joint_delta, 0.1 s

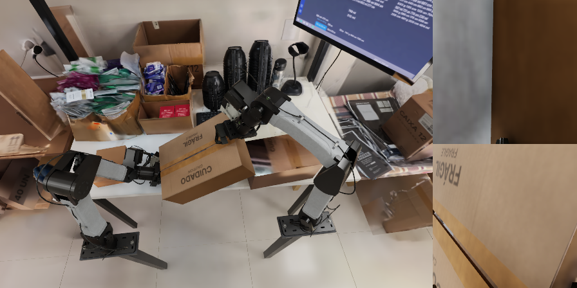R joints 42 97 108 -77 -10 25, 262 -103 270, 18 40 -90, 37 -88 -32, 92. L joints -19 107 36 13 59 -42, 254 141 26, -2 -90 -44, 9 -44 89, 0. Camera -179 -32 907, 55 -3 -83, -10 -99 -3

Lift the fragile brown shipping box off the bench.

R497474455515442500500 L467483535516532479500
